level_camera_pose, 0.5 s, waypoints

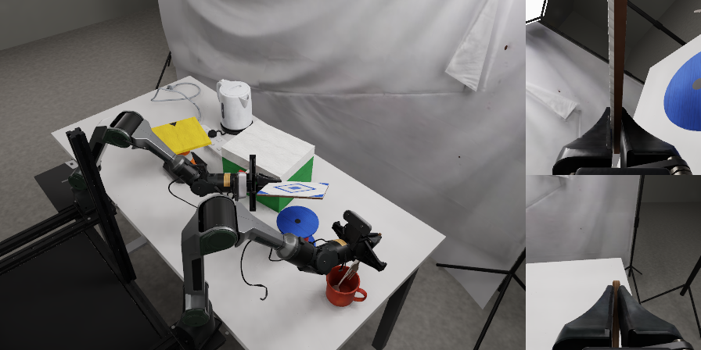R 284 837 675, 78 32 54, 57 -1 -82, 5. L 38 840 883, 100 1 1, 0 85 -52, 7. Camera 1037, 0 68 74, 100 0 0
R571709419578532554557499418005 L509710471600501501500585448007

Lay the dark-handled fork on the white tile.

R571709419578532554557499418000 L517718473599498485500599488000
